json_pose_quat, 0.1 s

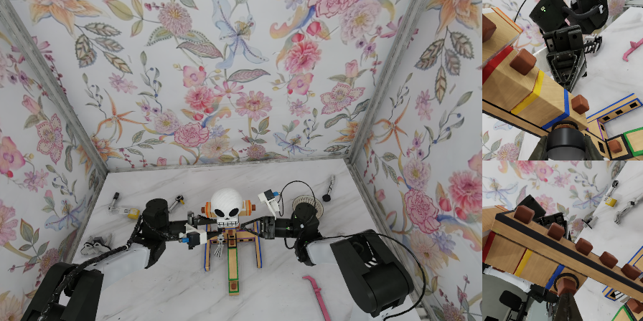R 328 -45 176, 12 99 0, 50 -6 -87, 0. L 330 36 178, 10 -98 -15, -72 3 -69, 31. Camera -60 -28 866, 70 -3 -72, -6 -100 -2
{"right": {"position": [0.328, -0.045, 0.176], "rotation": [0.671, -0.693, -0.142, -0.223], "gripper": 0.000}, "left": {"position": [0.330, 0.036, 0.178], "rotation": [0.222, 0.330, -0.683, 0.613], "gripper": 0.031}}

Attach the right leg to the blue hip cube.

{"right": {"position": [0.325, -0.041, 0.176], "rotation": [0.671, -0.693, -0.144, -0.221]}, "left": {"position": [0.327, 0.033, 0.179], "rotation": [0.224, 0.324, -0.683, 0.616], "gripper": 0.000}}
